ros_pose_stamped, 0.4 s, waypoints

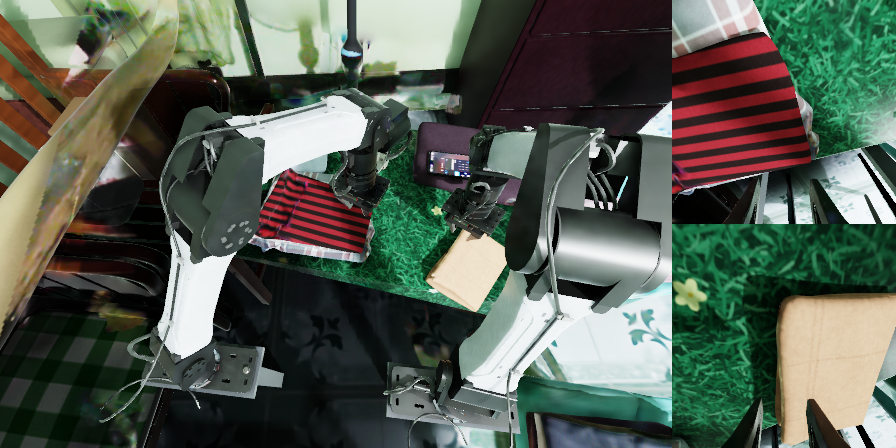R 319 -267 78, -4 -5 -100, -56 -83 6, 33. L 336 -40 125, -1 1 -100, -41 -91 0, 38. Camera -17 -60 686, 48 10 -87, 11 -99 -5
right_pose: {position: {x: 0.3191, y: -0.2671, z: 0.0784}, orientation: {x: 0.956, y: -0.291, z: -0.013, w: 0.029}}
right_gripper: {position: 0.0331}
left_pose: {position: {x: 0.3360, y: -0.0401, z: 0.1254}, orientation: {x: -0.978, y: 0.209, z: 0.007, w: 0.002}}
left_gripper: {position: 0.0383}

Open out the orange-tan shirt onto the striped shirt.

right_pose: {position: {x: 0.3143, y: -0.2713, z: 0.0466}, orientation: {x: 0.957, y: -0.287, z: -0.016, w: 0.031}}
right_gripper: {position: 0.0340}
left_pose: {position: {x: 0.3364, y: -0.0404, z: 0.1254}, orientation: {x: -0.977, y: 0.212, z: 0.007, w: 0.002}}
left_gripper: {position: 0.0392}
